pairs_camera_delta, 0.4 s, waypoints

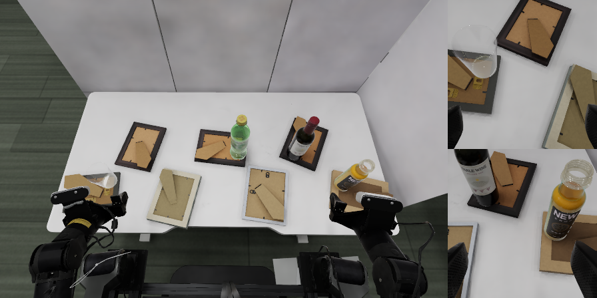R 329 134 621, 7 -42 90, 99 13 -2, 83. L -321 141 652, -6 -25 97, 97 -24 0, 98. Camera 848, -1 -44 -90

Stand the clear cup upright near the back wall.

R: position x=+46 y=-46 z=+10 rotation rx=-3.3 ry=+5.2 rz=+9.2 grip=-6 | L: position x=-36 y=-28 z=+35 rotation rx=-6.8 ry=-3.3 rz=-4.7
